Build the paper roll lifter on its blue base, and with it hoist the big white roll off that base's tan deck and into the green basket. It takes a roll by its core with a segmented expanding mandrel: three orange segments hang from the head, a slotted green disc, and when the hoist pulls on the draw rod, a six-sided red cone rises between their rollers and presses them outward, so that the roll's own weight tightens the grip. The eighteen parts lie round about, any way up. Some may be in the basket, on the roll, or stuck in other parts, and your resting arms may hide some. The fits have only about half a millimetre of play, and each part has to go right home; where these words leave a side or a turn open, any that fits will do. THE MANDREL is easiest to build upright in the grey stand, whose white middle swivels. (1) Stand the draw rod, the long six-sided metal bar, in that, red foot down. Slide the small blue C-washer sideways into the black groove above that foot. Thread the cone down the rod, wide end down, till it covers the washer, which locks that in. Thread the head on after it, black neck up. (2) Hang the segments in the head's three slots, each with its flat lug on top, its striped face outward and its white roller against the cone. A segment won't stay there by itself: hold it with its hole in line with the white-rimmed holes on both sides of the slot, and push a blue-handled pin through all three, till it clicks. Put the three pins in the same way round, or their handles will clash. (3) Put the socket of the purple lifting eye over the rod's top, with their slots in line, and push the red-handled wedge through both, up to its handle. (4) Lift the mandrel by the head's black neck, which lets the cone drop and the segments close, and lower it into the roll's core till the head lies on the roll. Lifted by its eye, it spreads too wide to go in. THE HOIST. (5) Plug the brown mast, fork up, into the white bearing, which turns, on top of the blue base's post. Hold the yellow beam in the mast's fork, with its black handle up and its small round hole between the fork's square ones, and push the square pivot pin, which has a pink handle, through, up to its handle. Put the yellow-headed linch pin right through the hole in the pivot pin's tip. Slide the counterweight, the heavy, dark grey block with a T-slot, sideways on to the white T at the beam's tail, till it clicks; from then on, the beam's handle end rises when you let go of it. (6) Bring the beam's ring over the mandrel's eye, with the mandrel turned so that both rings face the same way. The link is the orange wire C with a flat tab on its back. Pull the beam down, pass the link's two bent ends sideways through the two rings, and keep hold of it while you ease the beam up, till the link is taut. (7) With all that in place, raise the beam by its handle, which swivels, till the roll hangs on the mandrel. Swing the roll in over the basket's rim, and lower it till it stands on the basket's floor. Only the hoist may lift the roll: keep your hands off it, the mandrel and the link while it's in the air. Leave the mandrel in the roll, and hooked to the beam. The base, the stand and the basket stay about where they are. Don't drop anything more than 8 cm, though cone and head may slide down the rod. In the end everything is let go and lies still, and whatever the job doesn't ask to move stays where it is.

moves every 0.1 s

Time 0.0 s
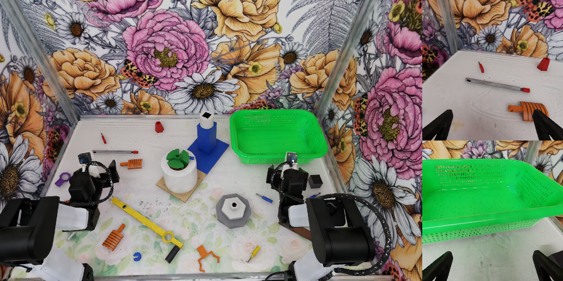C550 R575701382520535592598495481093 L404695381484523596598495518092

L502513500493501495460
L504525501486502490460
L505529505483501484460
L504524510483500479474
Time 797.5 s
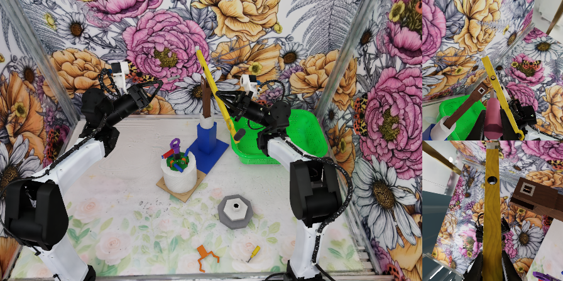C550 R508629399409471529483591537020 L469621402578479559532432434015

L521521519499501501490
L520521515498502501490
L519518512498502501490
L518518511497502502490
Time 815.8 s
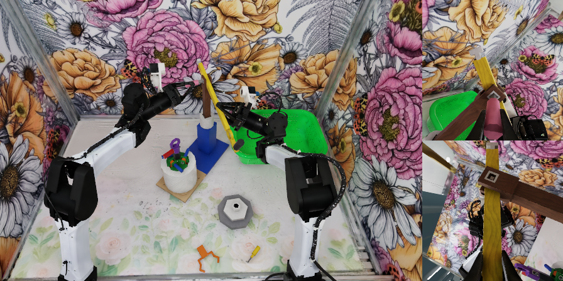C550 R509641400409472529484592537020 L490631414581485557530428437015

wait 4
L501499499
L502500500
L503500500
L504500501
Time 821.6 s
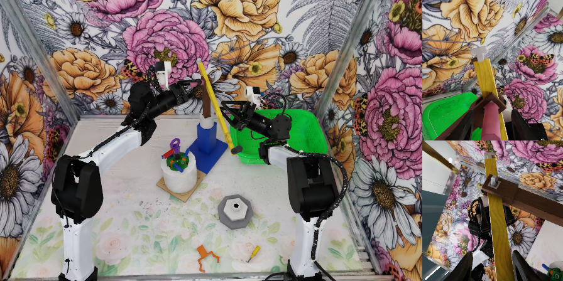C550 R513641399409470530484590540046 L495630415581483556529429436043

R511516492499497499500 L500511500497500501500
R509518493497496499500 L501511500497500501500
R509520498493496499500 L501511500
R509521503489497499500 L500511500
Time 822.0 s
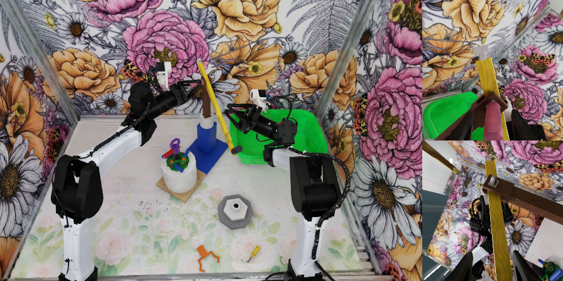C550 R517643398410470531484590540046 L495631415581484556529428437043

R506509504491497499500 L500509500
R503497504493497499500 L500505500
R501489503493496499500
R501482502494496499500
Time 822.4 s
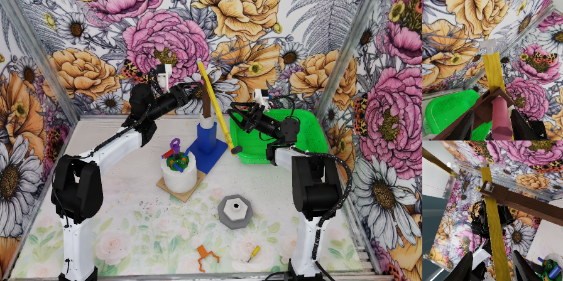C550 R519643400410472532484592535046 L495633415581486556530427438043

R502474499495496499500
R502467495496497499500
R503460492497497499500
R503456490497497499500
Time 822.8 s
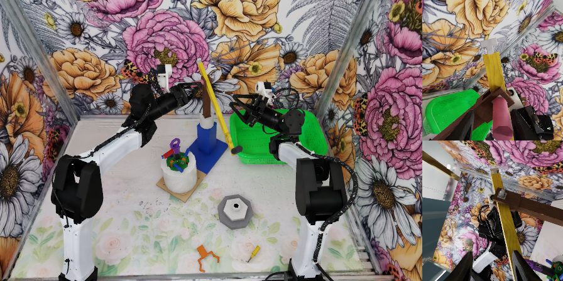C550 R521634400410473533484593533046 L495633415581486556530427439043

R503456490494497499500
R504458491491497500500
R504457493488499502500
R505455496486501504500
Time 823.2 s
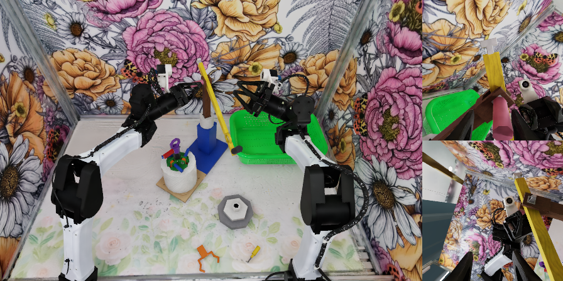C550 R523620398410473534484594529046 L495633415581486556530427439043

R505462498486502504500
R498462496484503505500
R491463493482503506500
R487464491482503506500
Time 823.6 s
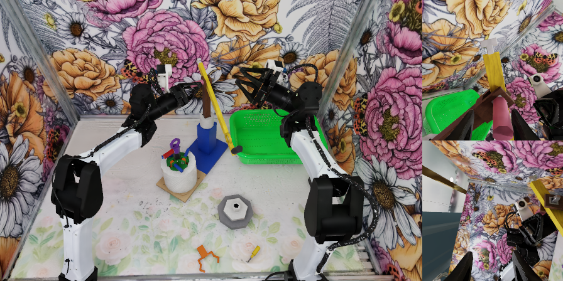C550 R523609397412475541481596519046 L495633415581486556530427439043

R480464485483501506500
R475467481482501506500
R474472481482501506500
R471479479480501505500
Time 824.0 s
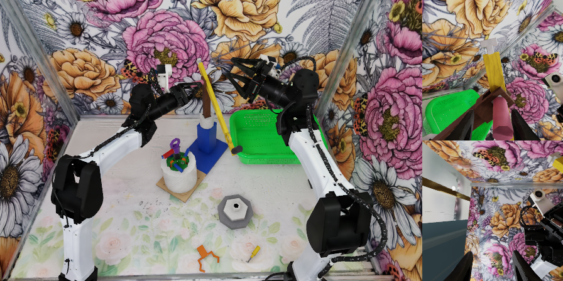C550 R515598390414476545476597506046 L495633415581486556530427439043

R469484477478501504500
R475490482480501503500
R475496479480501501500
R475501476478502500500
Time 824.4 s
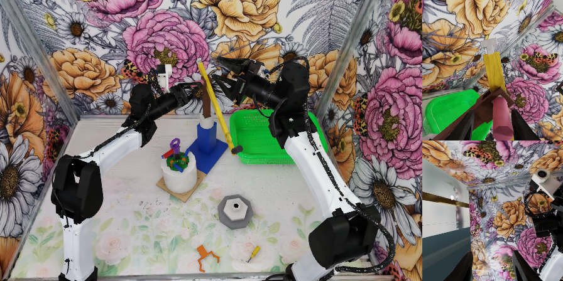C550 R507595384414482548475596491046 L495633415581486556530427439043

R478503479481502500500
R478505473482501498500
R480507471481502497500
R482507473483502497500
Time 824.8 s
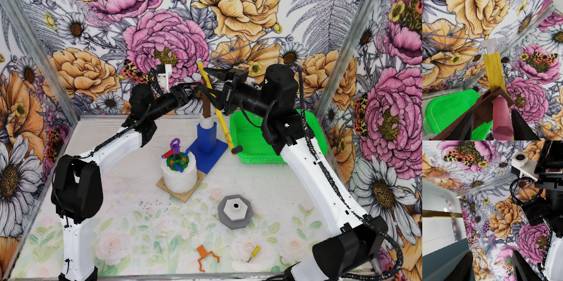C550 R498599376415496552478593471046 L495633415581486556530427439043

R482509468484501495500
R485513467484502494500
R487513468485502494500
R489515464485501492500
